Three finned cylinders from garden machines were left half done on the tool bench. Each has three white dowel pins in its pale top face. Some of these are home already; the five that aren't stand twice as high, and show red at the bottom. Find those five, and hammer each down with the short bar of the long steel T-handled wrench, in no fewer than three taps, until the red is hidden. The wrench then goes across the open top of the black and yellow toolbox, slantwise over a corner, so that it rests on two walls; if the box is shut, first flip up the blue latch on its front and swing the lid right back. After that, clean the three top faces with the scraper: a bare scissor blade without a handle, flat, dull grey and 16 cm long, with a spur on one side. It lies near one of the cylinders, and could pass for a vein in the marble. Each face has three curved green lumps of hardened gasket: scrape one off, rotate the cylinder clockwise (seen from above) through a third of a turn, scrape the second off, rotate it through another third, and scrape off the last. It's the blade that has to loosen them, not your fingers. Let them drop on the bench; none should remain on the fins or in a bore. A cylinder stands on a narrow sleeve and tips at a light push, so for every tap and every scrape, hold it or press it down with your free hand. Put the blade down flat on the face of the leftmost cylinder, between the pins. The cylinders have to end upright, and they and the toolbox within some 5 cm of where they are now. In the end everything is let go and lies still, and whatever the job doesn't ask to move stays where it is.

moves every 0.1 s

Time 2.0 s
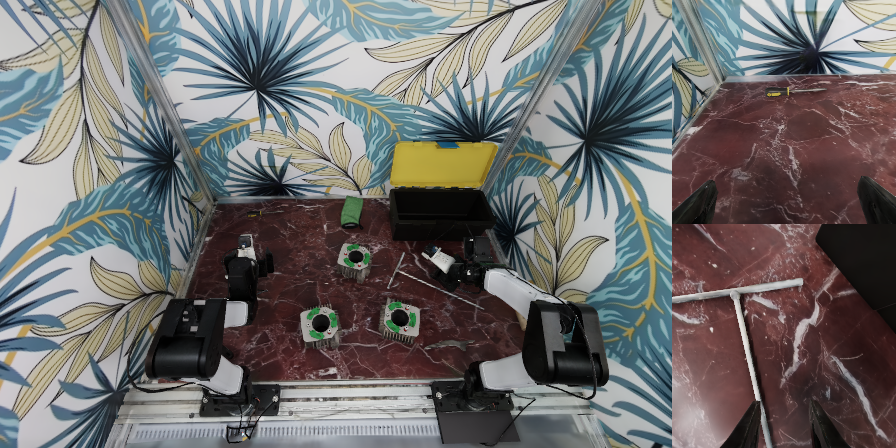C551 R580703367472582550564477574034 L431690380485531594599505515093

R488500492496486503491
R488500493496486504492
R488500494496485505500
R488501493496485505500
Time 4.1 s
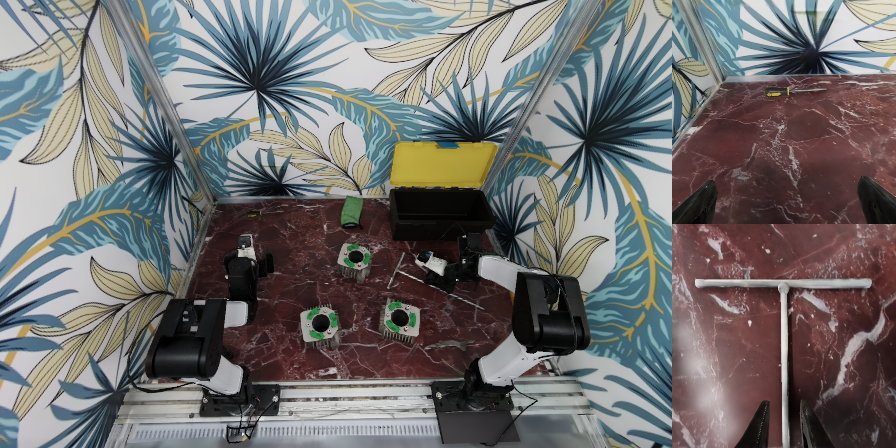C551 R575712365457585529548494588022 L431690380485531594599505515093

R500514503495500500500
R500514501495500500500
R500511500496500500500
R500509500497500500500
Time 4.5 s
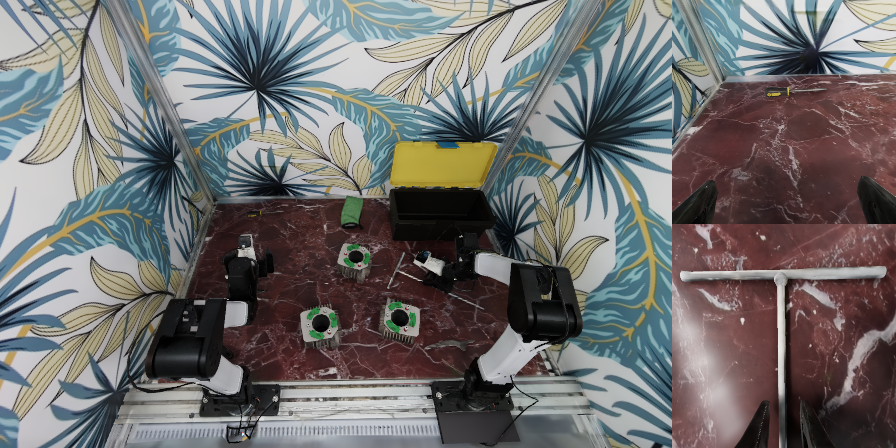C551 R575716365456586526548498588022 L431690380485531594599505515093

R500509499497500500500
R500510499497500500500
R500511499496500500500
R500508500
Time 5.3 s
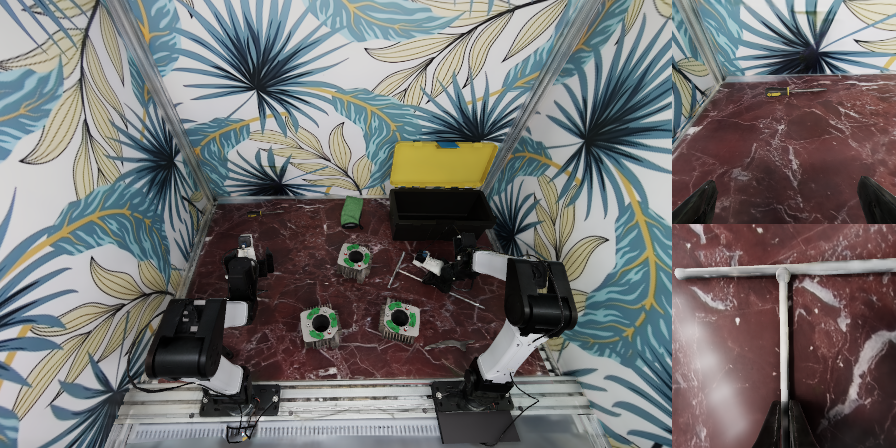C551 R575718366455587523548501588007 L431690380485531594599505515093

R500505497499500499493
R501505498499500499494
R501505498499500499494
R501505498
R501505498
R501505498
R501505498
R501505498
R502505498
R502505498
R501505498
R501490498504501498494
R501475498509501498494
R502475498509501498494
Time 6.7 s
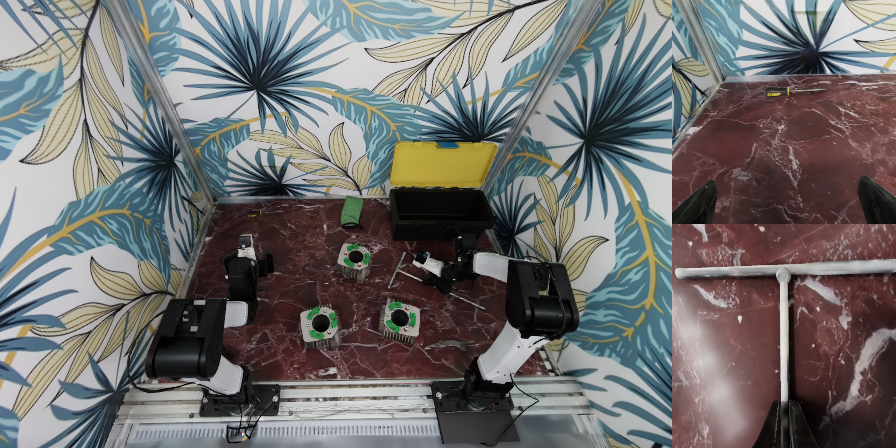C551 R575717365456587524548499588007 L431690380485531594599505515093

R498462501512501498494
R492453505515501499494
R489451503515501499494
R481450500514501500494 L505498494497502497495
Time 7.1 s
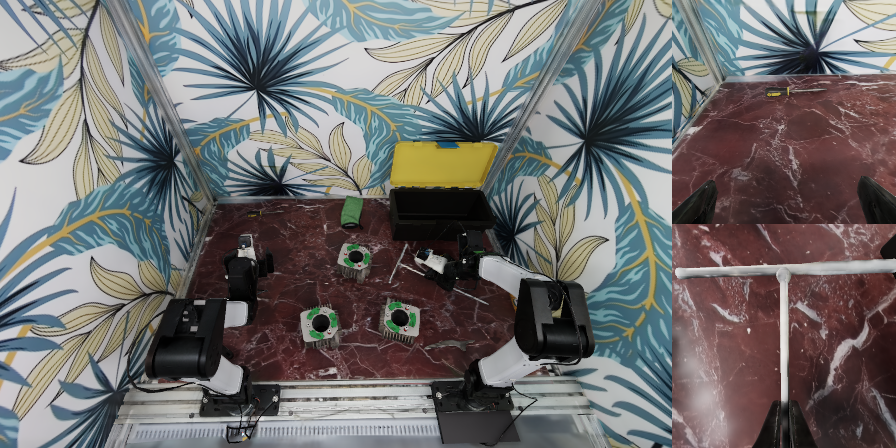C551 R574706366458584535547487587007 L431690379485532594599505515093

R477453498511502501494 L510496489494503495495
R474455495510503501494 L514493484493505492500
R480465495507504501494 L511494486494504493500
R482464493508505503494 L515500484491505492492
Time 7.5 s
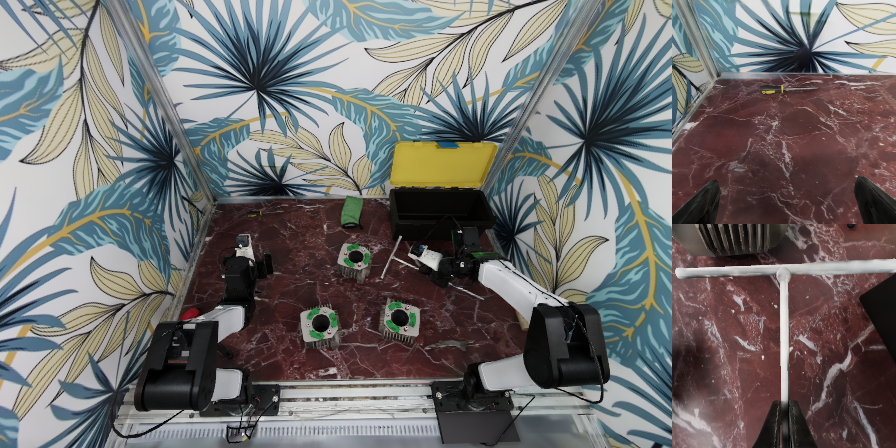C551 R566695364458581541547480586007 L433686376489536593599500512088

R482462490508505504494 L518505481487505491492
R478457487509505506494 L521502479487506490500
R482462491509504505494 L516499485490505491500
R481465489508505506494 L516500484489504491493
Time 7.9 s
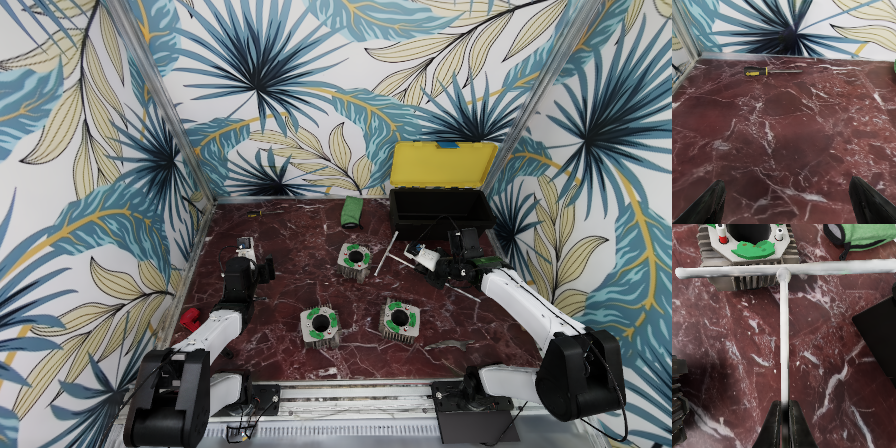C551 R560686361456577547549477584007 L437686370497546589599493508081

R479468485506506507494 L518501482487504491493
R474464480506506508494 L521498478486505491500
R481467485506506507494 L516496483490504493500
R481469485505507508494 L516499481488503493492
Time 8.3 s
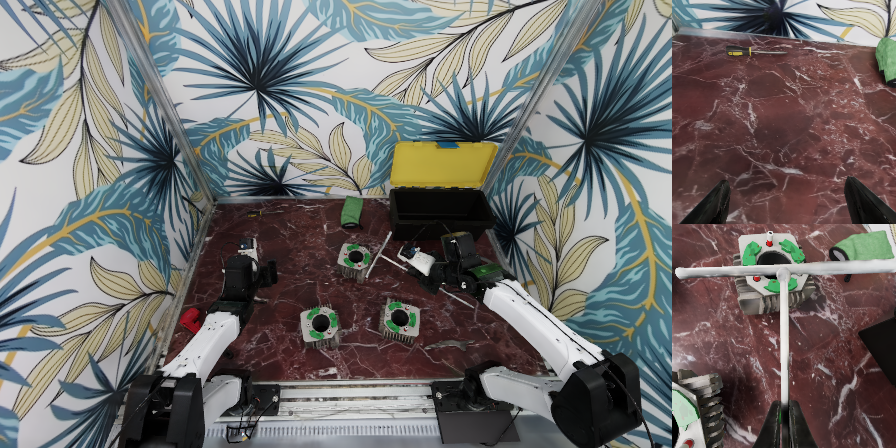C551 R552679354454574549551477583007 L442685365504555584599486504074

R479472483503507508494 L517502479486503492492
R472470478502507510494 L520498476486504492495
R480472484503507509494 L515495481489502493500
R481473484502508510494 L516497480488502494492
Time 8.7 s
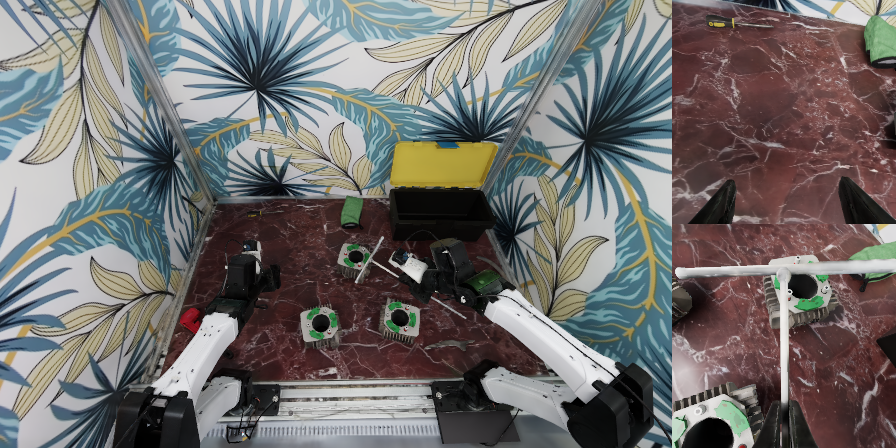C551 R543676347451573547554482583007 L448685360510564576598480503066

R479474482501509510494 L517499478486502494492
R472473476500508512494 L520497475485502493495
R479473484502508511494 L514496479489501495500
R484474483501510512494 L514496478488500495492
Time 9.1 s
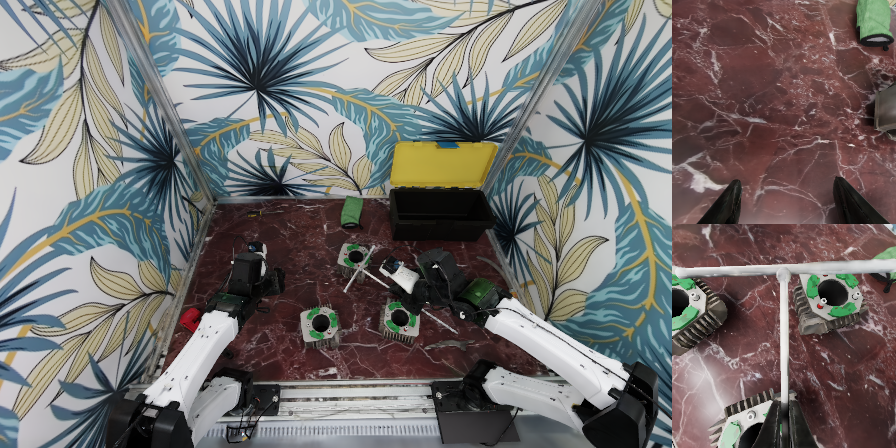C551 R535674338449574544556489582007 L453685354516572567597475503059

R485475479499511512494 L515498476486500496492
R481474471498510514494 L519496473485501496495
R486476479499509513494 L513496479488500497500
R487482481498510511494 L512499477487499497491
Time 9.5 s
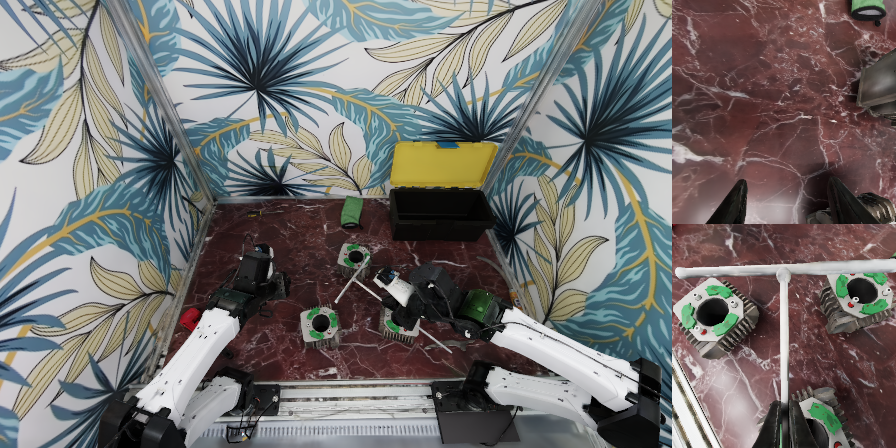C551 R529672327446573541559498581007 L459684348520579558596472504051

R485488479496511509494 L513499474485498498491
R480492471495510509494 L518498472483499498495
R485490480496509509494 L512498478486498499500
R487498486496511506494 L509501477486497501491
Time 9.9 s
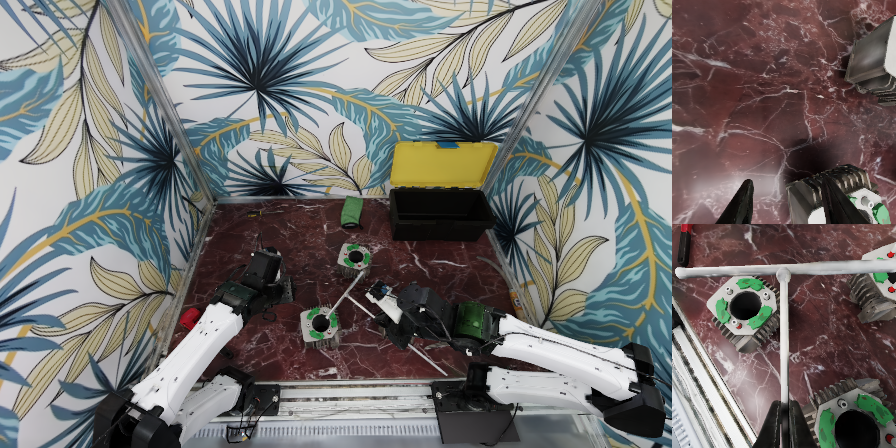C551 R524674317445575536559504580007 L464683342523585548595470506045

R486505487495512503494 L511502473485497502491
R482512481494511500494 L515500471483497502495
R486506486496509502494 L508499478487496502500
R489504488498510502494 L506500477487495504491
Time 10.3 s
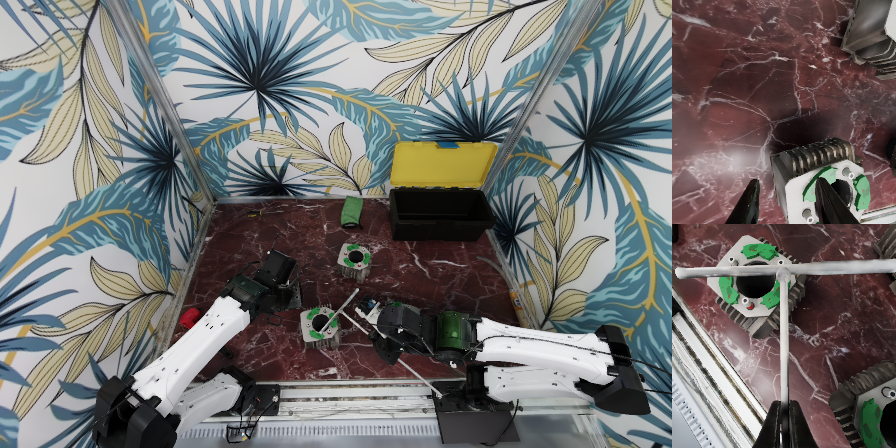C551 R520682309454583532564507576007 L471683335524591534595471510035

R490503487500510502494 L507501475486495505491
R489508483500509500494 L511499474486496505495
R490508486500508500494 L507499478488495505500
R494499497502509503494 L504500479489494506491
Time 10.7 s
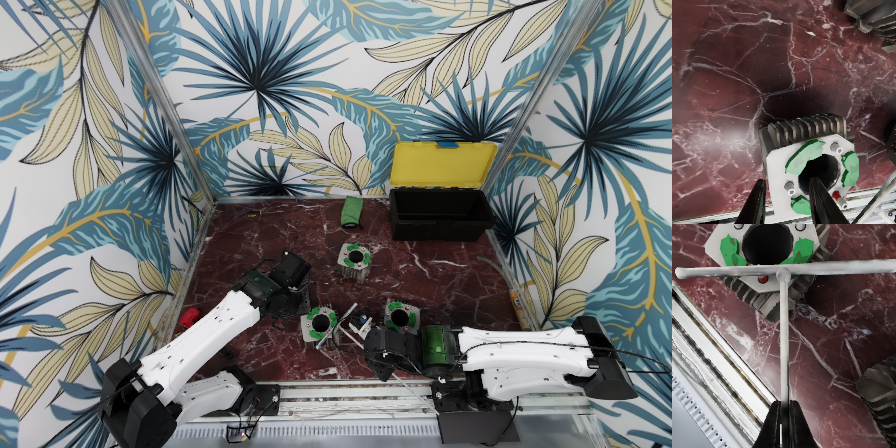C551 R518689301461587529567505574007 L476683328522595523596475514026

R495490504503508506494 L503501480490495507491
R496486508504507507494 L502501482491495507495
R496485508504505507494 L500501485493496507500
R496485507504504507494 L498500488494496506500
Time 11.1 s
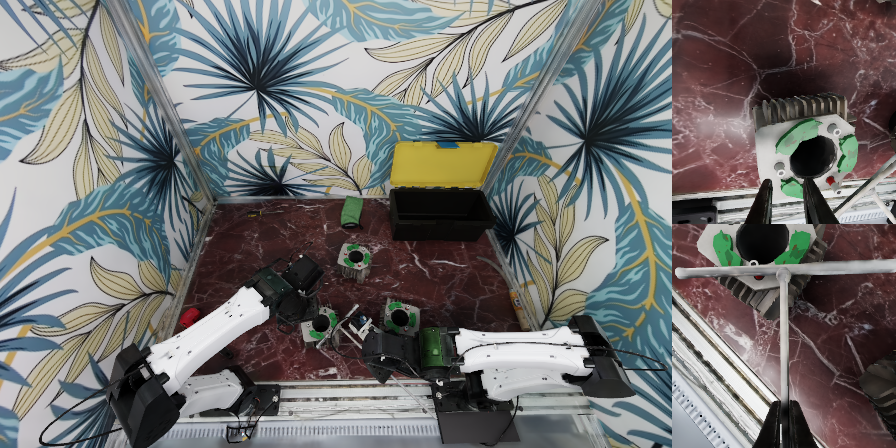C551 R518689301462587530569505572007 L479684324518597516596479517020

R495486507504503506494 L498499490495496506500
R495486506504503506494 L498499490495497505500
R495487504503502506494 L498499490495497505500
R495489502502501505494 L498500490496497505500
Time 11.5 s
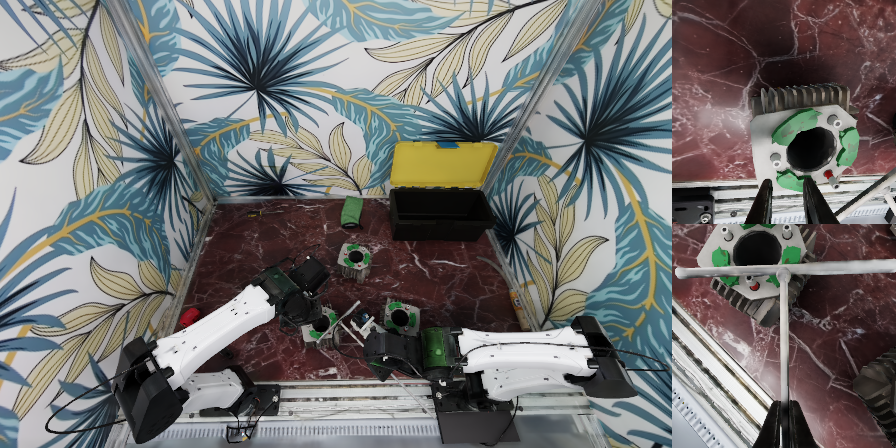C551 R518687302460585534571505570007 L481684322516598511596482520020

R495493501501500504494 L497499492497498505500
R497497500 L496499494498498504500
R497498500 L494498497499498504500
L494498498499499504500
